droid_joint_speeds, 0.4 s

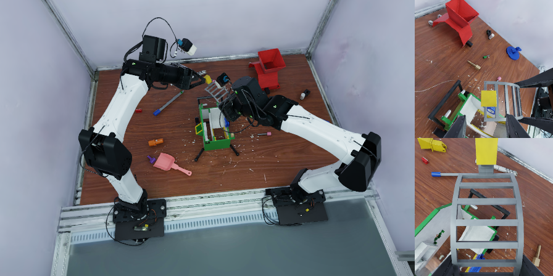R joints 46 76 69 -34 13 1, 296 -54 248, 68 37 -64, 57 -81 13, 53. L joints -22 99 101 -50 43 5, 361 39 305, 21 -82 -53, -76 -48 43, 36. Camera -199 45 936, 46 -2 -89, -9 -100 -2

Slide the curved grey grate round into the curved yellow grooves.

[0.00, 0.00, 0.00, 0.00, 0.00, 0.00, 0.86, -0.07, 0.06, 0.04, 0.05, -0.06, -0.06, 0.60]
